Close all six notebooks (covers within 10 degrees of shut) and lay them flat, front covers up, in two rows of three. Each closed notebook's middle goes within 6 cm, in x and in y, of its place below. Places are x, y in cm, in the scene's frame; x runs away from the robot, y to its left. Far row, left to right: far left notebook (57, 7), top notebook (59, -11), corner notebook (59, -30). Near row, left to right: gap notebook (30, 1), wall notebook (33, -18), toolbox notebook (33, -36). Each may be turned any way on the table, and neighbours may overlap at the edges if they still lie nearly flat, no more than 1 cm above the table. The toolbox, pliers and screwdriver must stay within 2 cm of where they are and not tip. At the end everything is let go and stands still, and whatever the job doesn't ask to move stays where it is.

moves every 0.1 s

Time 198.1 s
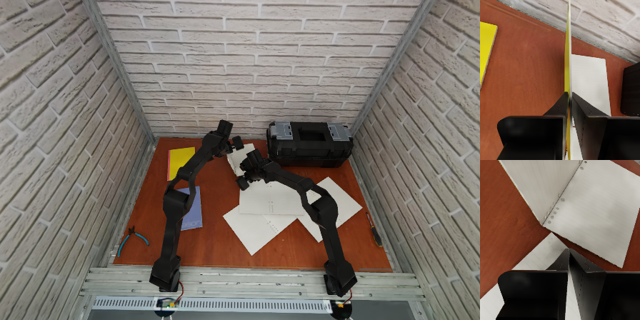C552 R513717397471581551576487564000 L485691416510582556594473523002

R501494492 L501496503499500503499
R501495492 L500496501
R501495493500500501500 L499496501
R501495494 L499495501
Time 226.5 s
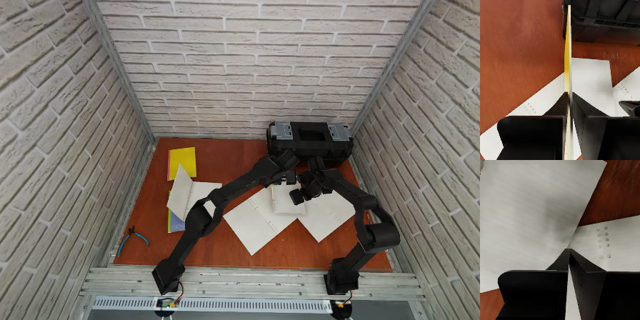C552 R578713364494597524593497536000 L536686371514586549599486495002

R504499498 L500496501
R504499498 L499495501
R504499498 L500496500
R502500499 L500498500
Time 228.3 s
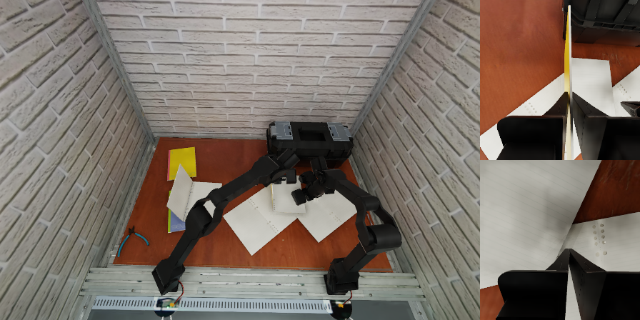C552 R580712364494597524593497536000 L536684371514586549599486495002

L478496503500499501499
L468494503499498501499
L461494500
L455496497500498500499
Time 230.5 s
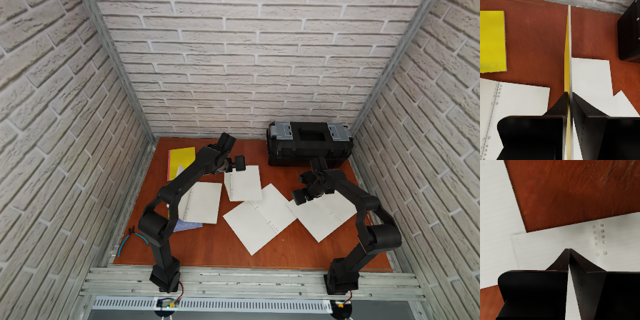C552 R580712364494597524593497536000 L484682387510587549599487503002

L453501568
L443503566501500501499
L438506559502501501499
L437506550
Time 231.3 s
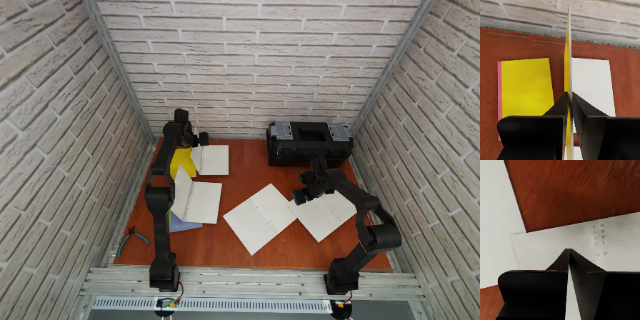C552 R580712364494597524593497536000 L446686422510585551599487503002

hold
hold
hold
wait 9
R494501500 L499506500
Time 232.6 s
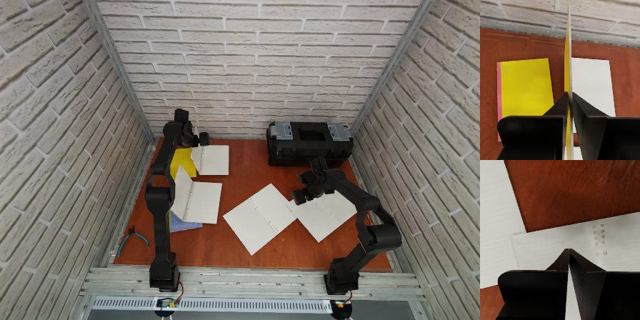C552 R579712364494597524593497537000 L446687422510585551599487502002

R489502499498500500500 L500511500
R491502499 L500510500
R492501500499500499500 L501506500
R491502500498500499500 L500504500
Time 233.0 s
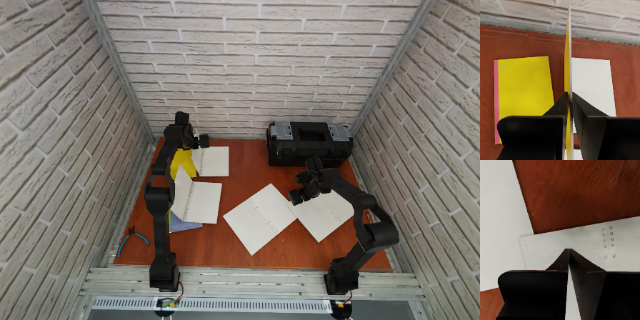C552 R575713363494597522593497537000 L446690422510585551599487502002

R492500500 L500504500
R494501500 L504502500500500504499
R493501500499500500500 L506501500500499507499
R491501499498499500500 L508501500500499508499
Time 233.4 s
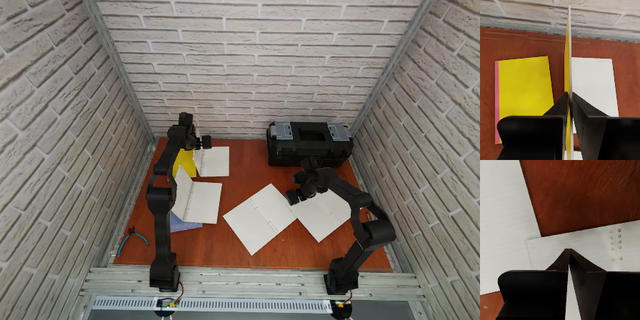C552 R573713363495598520593497537000 L448691422506585551600492502002

R493501500 L506500500500500506499
R494501499 L504501500500500506499
R494501500499500499500 L505501500500500506499
R494501500 L505501501499499505499
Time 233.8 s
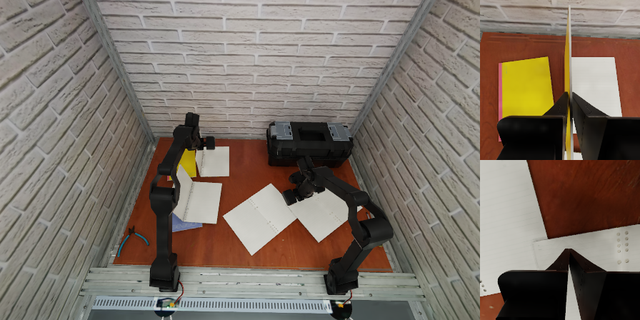C552 R570714363495598519592498538000 L450691422499586552600500502002

R495501500 L505500501500499505499
R496501500499500500500 L504501500500500504499
R496501500 L504501500500500504499
R498500500 L503501500
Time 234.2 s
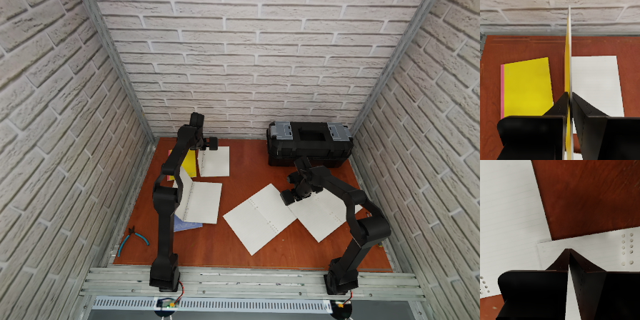C552 R568714363495598517592498539000 L453691422494585552600506502002

R497500499499500499500 L502501500499500503499
R496501500 L503502500499500504499
R495501500 L503501500500500504499
R496500500 L504501500500500504499
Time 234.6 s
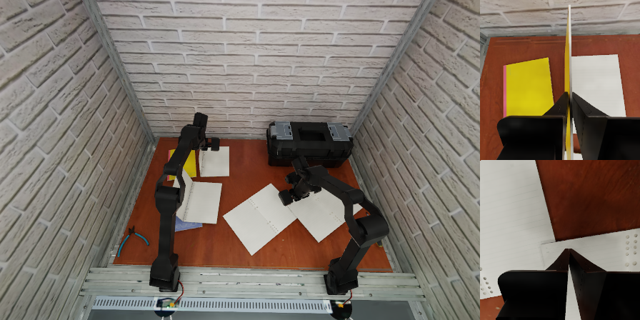C552 R567715363496599516592498539000 L454691422490585551599510502002

R496501500499500500500 L505501500500500504499
R496500500 L504501501500499504499
R496500500 L503501501499499504499
R497501500499500500500 L502501500499500503499
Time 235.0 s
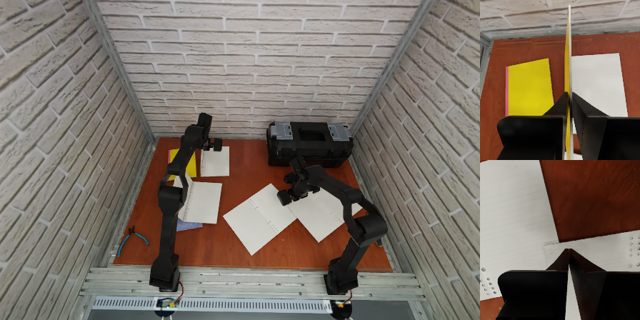C552 R565715363496599515592498539000 L456691423485585551599516502002

hold
L499502500
hold
hold
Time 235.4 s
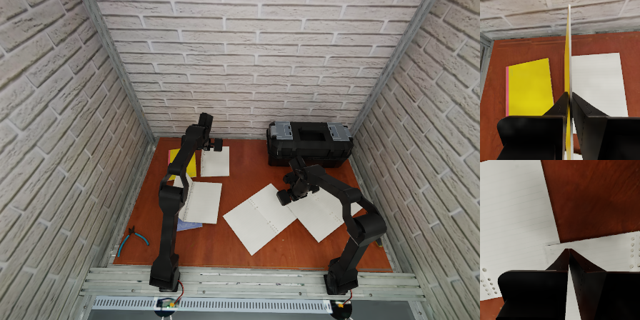C552 R565715363496599515592498539000 L456691423485585551599516502002

hold
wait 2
R495501499499500499500 L500501500500500500540
R489501499498500499500 L500501500500500500540
R486501499498500499500 L505497500501500500538
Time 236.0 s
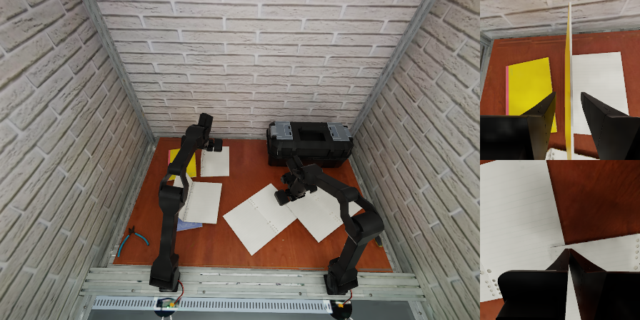C552 R562715362497599514592498539000 L456692423485585551599516502031

R486502500497500500500 L510494501503500500516
R486503500497500500500 L515492501504501500500
R485502499497499499500 L515493500503501500500
R491501499 L509494500
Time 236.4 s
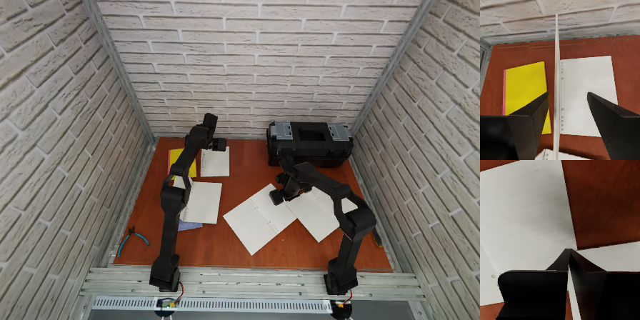C552 R556716362498600509592499540000 L461689423485583554599517502048

R494501499 L509498501502500499500
R495501500 L512503501502500497500
R493501500499500500500 L515505500502500496500
R492501500 L516504500502500496500
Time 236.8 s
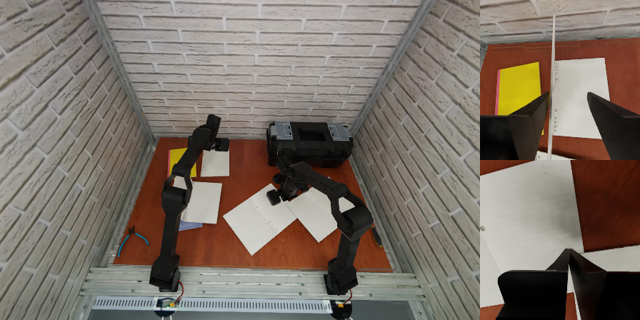C552 R554716362498600508592499540000 L465690423487582556599514503048

R493501500498500500500 L515504501501500497500
R496501500 L514505501501501496500
L514506500502501496500
L513508500502500496500
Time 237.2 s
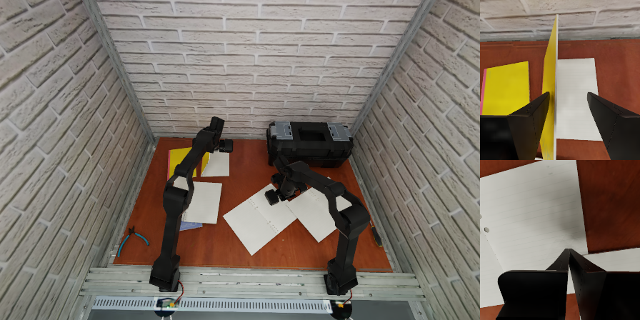C552 R553717362498600507592499540000 L470693423492582557600509502048

L515507500502500496500
L511505500501500497500
L510506500501501497500
L511508500502501496500
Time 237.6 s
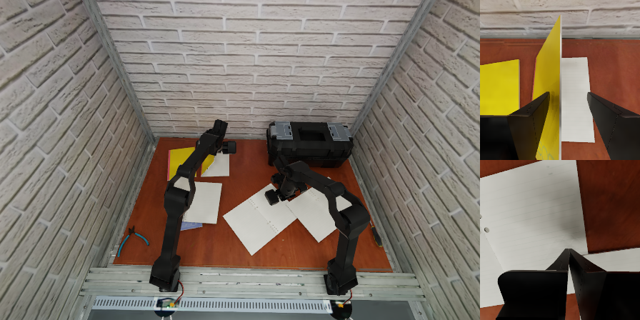C552 R553717362498600507592499540000 L474695423494581558600505502048

L512511500502500496500
L512510501502500495500
L508506500501500497500
L506508500501501497500
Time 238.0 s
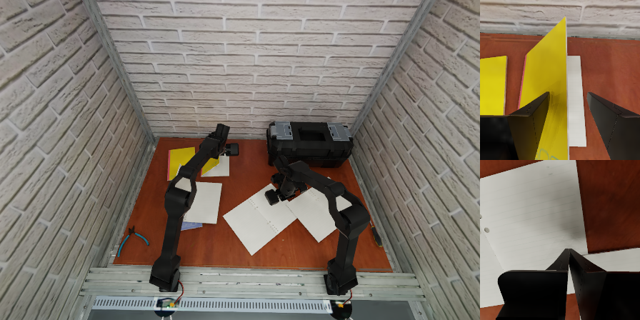C552 R553717362498600507592499540000 L478700423499580560600500502048

L508510500501501496500
L509513500502500496500
L510512500502500496500
L506507500
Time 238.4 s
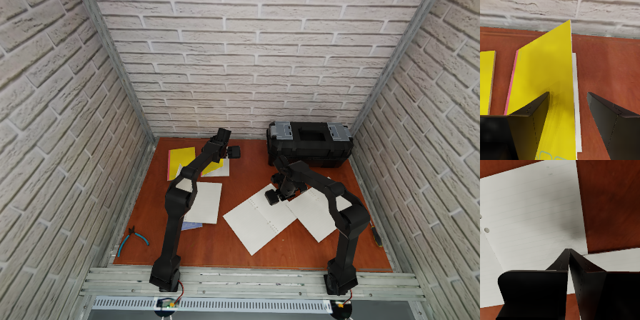C552 R553717362498600507592499540000 L481704423502579562600495502048

L506506500501500497500
L506510500502500496500
L508513500502501495500
L508512500502501496500
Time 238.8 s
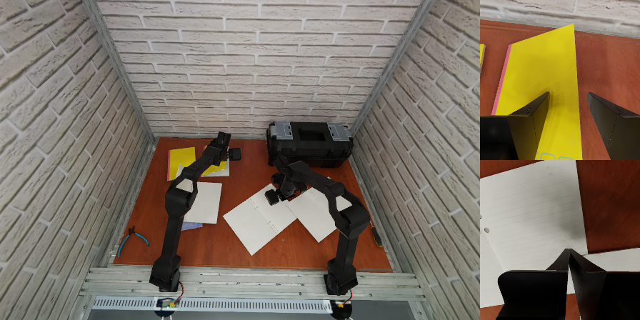C552 R553717362498600507592499540000 L482708423507577563599490502048

L507512500
L506513500
L505513499
L504512500
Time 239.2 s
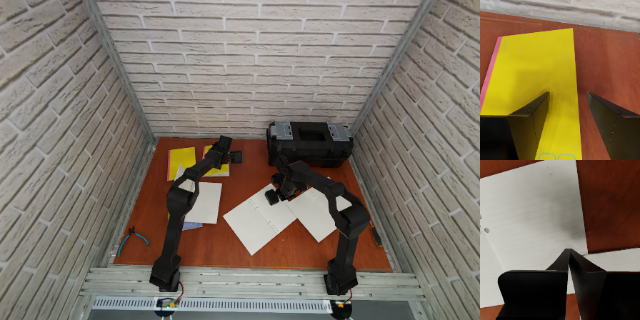C552 R553717362498600507592499540000 L484714423508577564599489501048

L504510500
L503509500
L502509500
L502509499
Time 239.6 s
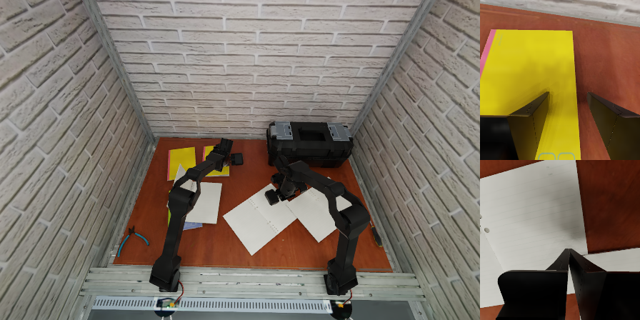C552 R553717362498600507592499540000 L485718423508577564599489501048

L501505500
L501505499
L502504500
L501501499
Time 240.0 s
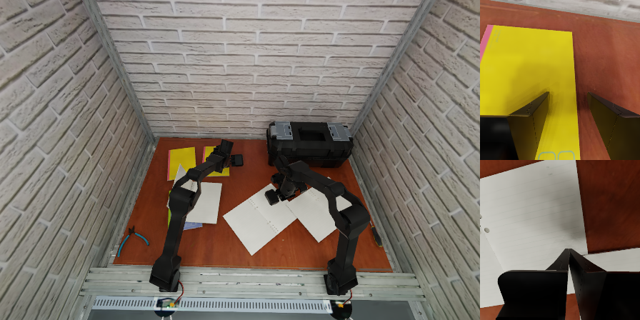C552 R553717362498600507592499540000 L485719423508577564599489501048

L501496500
L501494500
L501494501
L501494501
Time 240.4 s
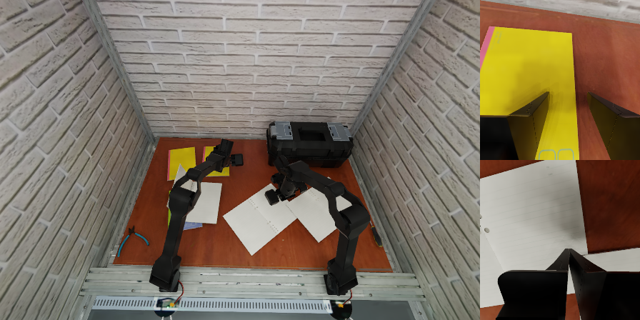C552 R553717362498600507592499540000 L485718423508577563599489501048

L501495500
L501495499
L501495500
L501493501
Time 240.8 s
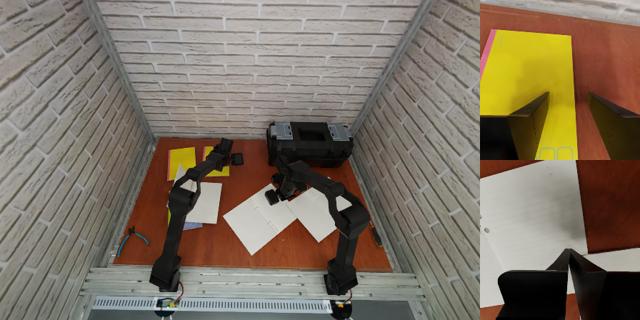C552 R553717362498600507592499540000 L485717423508577563599489501048

L501492501
L501494500
L502494500
L501494500
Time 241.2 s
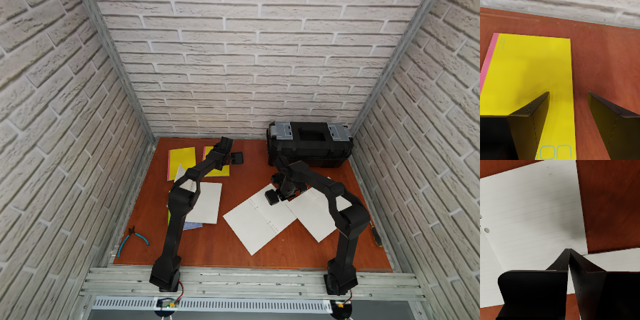C552 R553717362498600507592499540000 L485715423508577563599489501048

L501494500
L501496500
L501497500
hold
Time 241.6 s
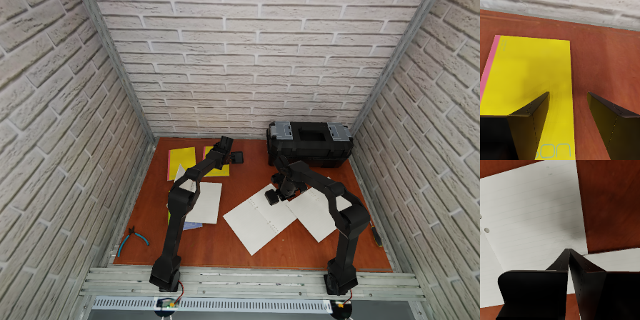C552 R553717362498600507592499540000 L485714423508577563599489501048

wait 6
L502498496499499498500
L507493485498497496500
L513487471496495493500
L518483456493493490500
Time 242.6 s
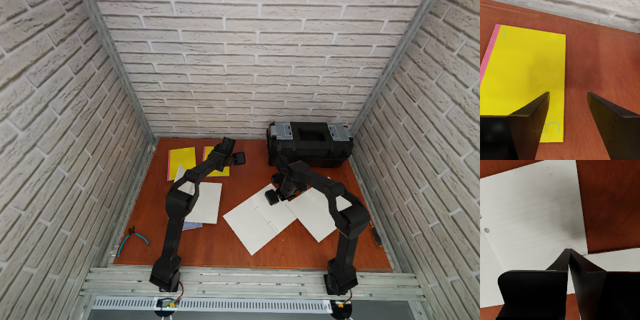C552 R553717362498600507592499540000 L489710414510579561598482507048

L519480444491491488500
L516482434490489488500
L513484430490489488500
L508488431490489489500
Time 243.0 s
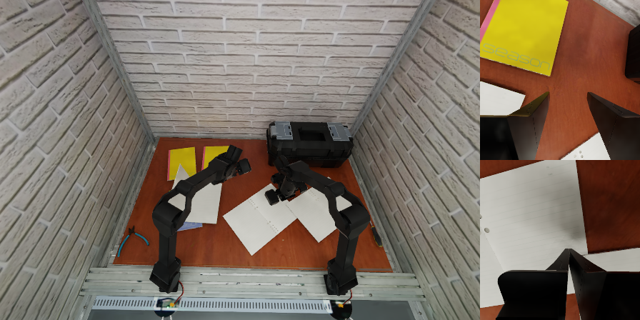C552 R553717362498600507592499540000 L494703392514584553593470523048

L503491435490489490500
L500495443491490492500
L498497457493492494500
L498498474496495497500
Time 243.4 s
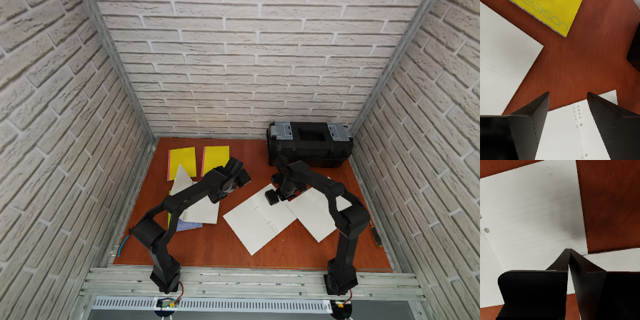C552 R553717362498600507592499540000 L494700369516588545585464540048

L499499489
L500499498
hold
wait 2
L504501497
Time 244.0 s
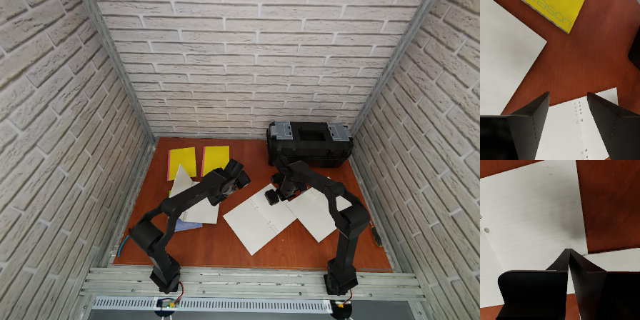C552 R553717362498600507592499540000 L494700366516588544584464542048

L512506485498500498500
L523512468495500496500
L530516454492499494500
L532519443490499495500
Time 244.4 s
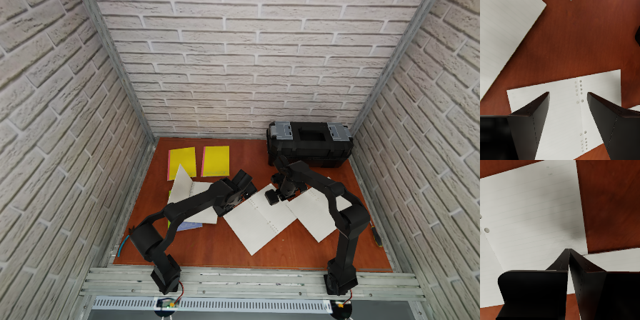C552 R553717362498600507592499540000 L501703356520590539582463544048

L530521434489498495500
L526521430489498496500
L518520431489497497500
L511519436490498499500
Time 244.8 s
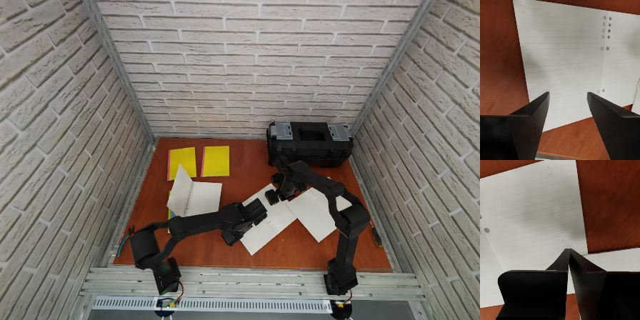C552 R553717362498600507592499540000 L512712325523594524578467553048

L505516446492497500500
L501512459494498500500
L500506476496499500500
L500502490
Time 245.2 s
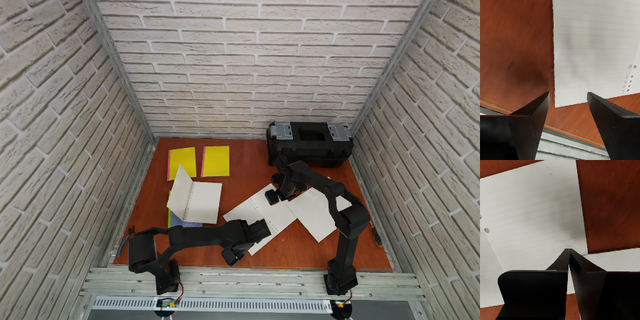C552 R553717362498600507592499540000 L512716311522596518577471557048

L500501498
hold
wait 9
R501503500 L502501500
R502505500 L503503501501500500500
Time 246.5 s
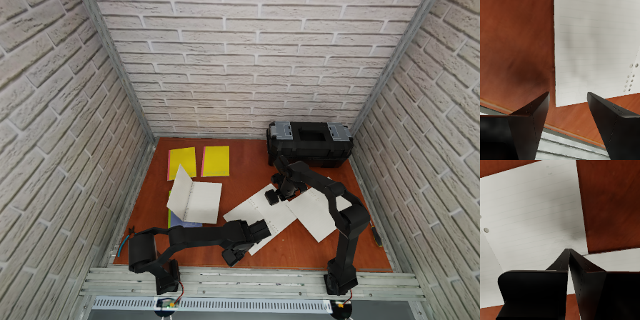C552 R553717362498600507592499540000 L512717311522596518577471557048

R503507500501501499500 L504503501
R502506500 L503503501
R502505500 L503503501
R503505500 L503503500501499500500
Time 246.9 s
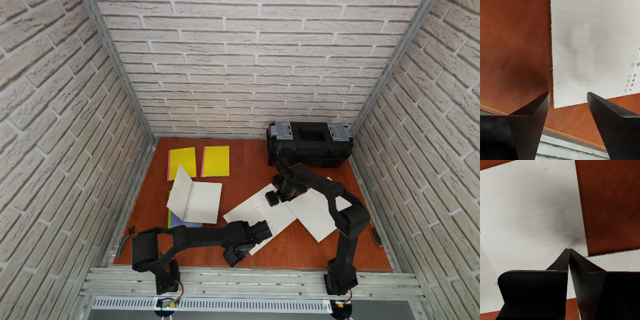C552 R554719362499600508592498539000 L513718311523596519577471556048

R502504500 L502502501
R501504500 L501502500
R500504500 L500503501
R500505500 L499504500
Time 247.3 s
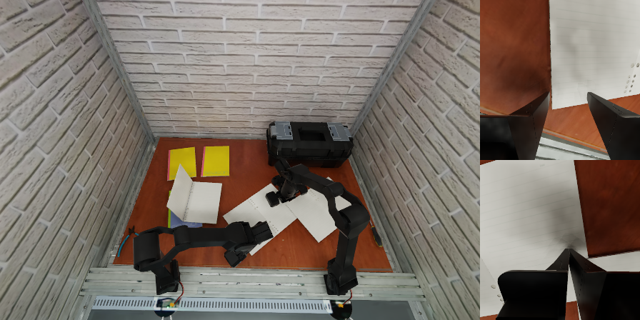C552 R554721362499600508592498539000 L514719311523595520576470557048

R500505500 L499504500
R500505500 L499504500
R500504500 L500503501
R500504500 L500503500
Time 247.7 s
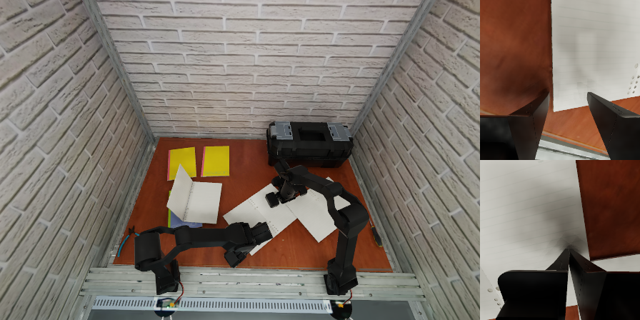C552 R554722362499600508592498539000 L514720311523595519577470557048

R500503500 L500502500
R501503499 L499503500
R500504499 L499503500
R501505500 L499503500
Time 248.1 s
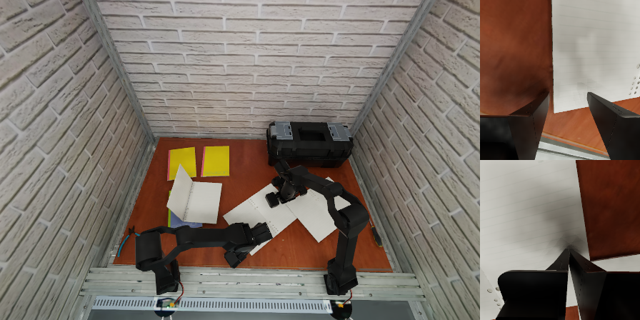C552 R554723362499600508592498539000 L514721311523595519577470557048

R500504500 L499502500
R501504499
R500504499
R501504499
R500503499
R500504499
R501504499
R500503500
R500503500
R500504499
R500503499
R500504499
R500504499
R501504499 L500499500
R501504499 L500498499
R500503500 L502498500
R500503499 L502499502
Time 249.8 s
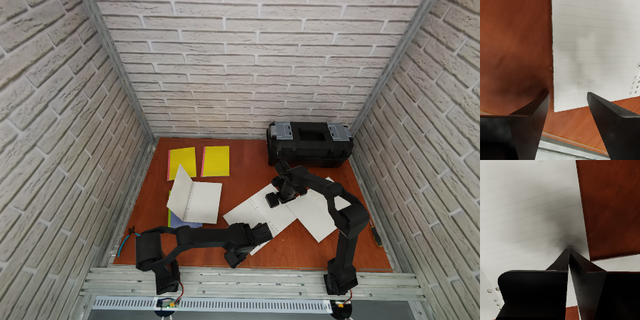C552 R554723362499600508592498539000 L514721311522596519577471557048

R500504499 L502499502
R501504500 L502499501
R501504499 L503499501
R500503500 L503499502
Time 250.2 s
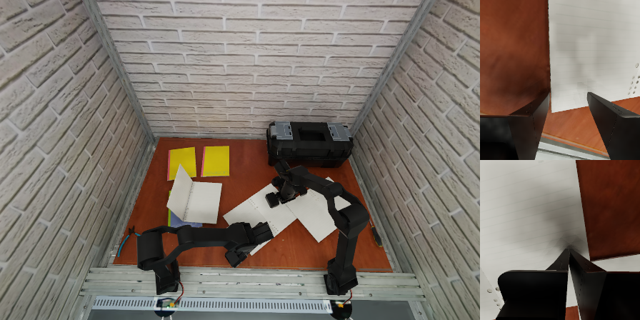C552 R554723362499600508592498539000 L515720312522596520577470557048

R501504499 L503498503
R500503500 L503498502
R500504499 L503497502
R500504499 L504497503
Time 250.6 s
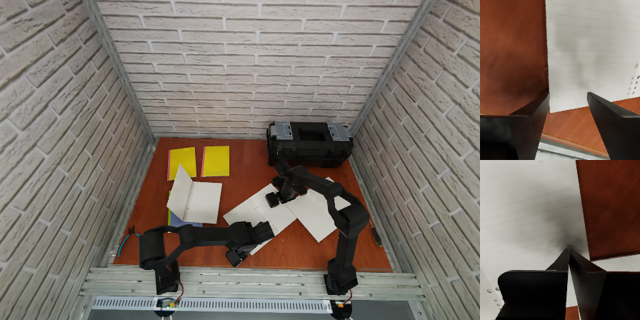C552 R554723362499600508592498539000 L515720312521596519577471557048

R501504499 L504495503
R501504499 L503493502
R501504499 L503491502
R500503499 L504489502
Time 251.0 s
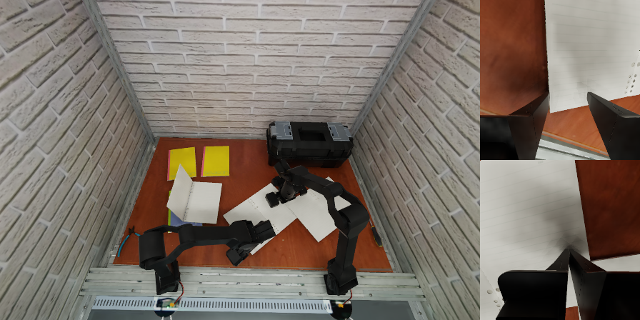C552 R554723363499600509592498539000 L515719312521596519577472557048

R500504499 L504488503
R500504498 L504487503
R500504498 L498492499
R501504498 L493496495
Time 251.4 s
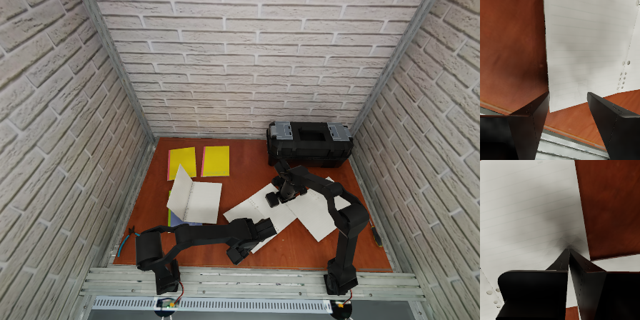C552 R554723363499600509592498539000 L515715312522596519577471557048

R501504498 L494498495
R500504498 L495503497
R501504498 L498505498
R500504498 L498510499
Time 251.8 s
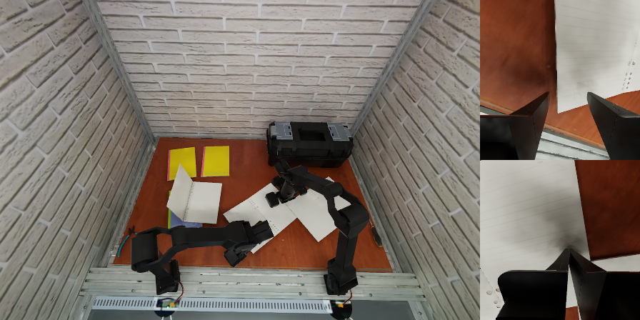C552 R554723363499600509592498539000 L514716311522596519577471557048

R500504498 L500513500
R500504498 L502509502
R500504498 L505503503
R500504498 L505500504
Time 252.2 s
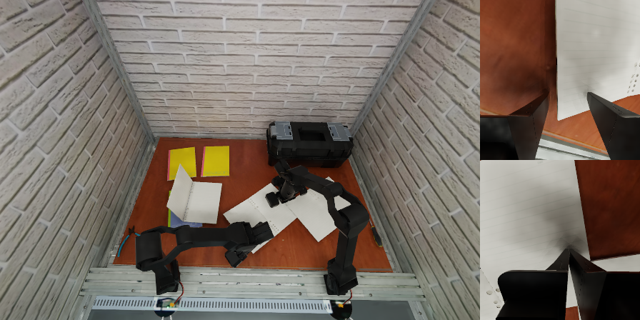C552 R554723363499600509592498539000 L515719312522596520577471557048

R500504498 L505500504
R500504498 L505496503
R500504498 L503494502
R500504498 L502491502
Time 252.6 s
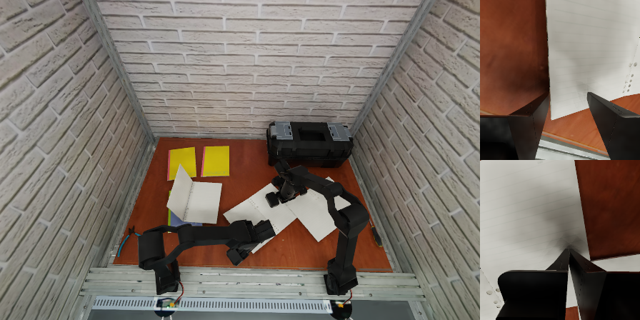C552 R554723363499600509592498539000 L516718313522596519577471557048

R500504498 L502490502
R500504498 L503487503501499501500
R501504498 L504485504503499502500
R501504498 L504484506503499502500
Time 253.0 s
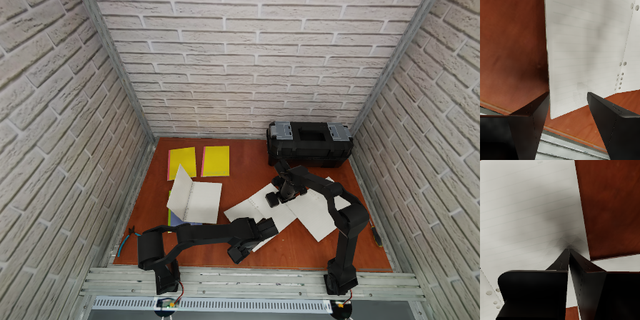C552 R554723363499600509592498539000 L517713313519596521577472557048

R501504498 L504485506503499502500
R500504498 L505485506503498502500
R501504498 L506484506503498502500
R500504498 L506485506503499502500
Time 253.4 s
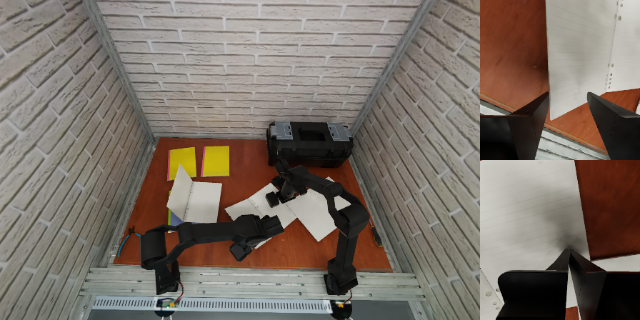C552 R554723363499600509592498538000 L518708315515596524577473557048

R500504498 L506486505503499501500
R500504498 L507487506503499501500
R500504498 L507487506503498502500
R500504498 L508486506503498502500
